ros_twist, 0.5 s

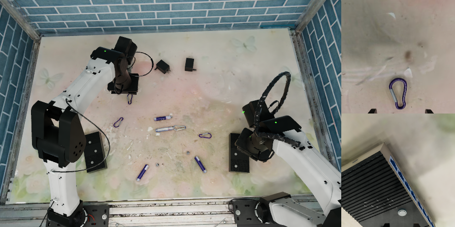R 195 -261 55, 0 1 -100, -58 -82 0, 20. L 434 147 54, 10 -1 -99, -8 -100 0, 41. Camera 52 -13 828, 35 0 -94, -3 -100 -2

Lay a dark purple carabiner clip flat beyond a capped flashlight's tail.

right_twist: {linear: {x: 0.000, y: 0.000, z: 0.000}, angular: {x: 0.00, y: 0.00, z: 0.00}}
right_gripper: {position: 0.021}
left_twist: {linear: {x: -0.003, y: 0.004, z: -0.037}, angular: {x: 0.00, y: 0.00, z: 0.00}}
left_gripper: {position: 0.041}
